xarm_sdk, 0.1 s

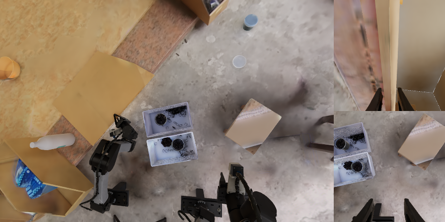R 249 -336 419, 43 0 -90, 0 -100 0, 43. L 473 286 79, 67 73 -15, 11 10 99, 23. Camera 450 -202 1021, 6 16 -99, 2 -99 -16
right.set_servo_cartesian([249.4, -336.3, 419.3, -179.9, -25.4, 0.1])
right.set_gripper_position(392)
left.set_servo_cartesian([472.8, 286.2, 78.5, 98.4, -0.6, 137.2])
left.set_gripper_position(214)

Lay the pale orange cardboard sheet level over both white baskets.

right.set_servo_cartesian([249.4, -336.4, 419.3, -180.0, -25.4, 0.1])
right.set_gripper_position(393)
left.set_servo_cartesian([475.5, 287.5, 96.3, 98.8, -0.8, 136.3])
left.set_gripper_position(0)
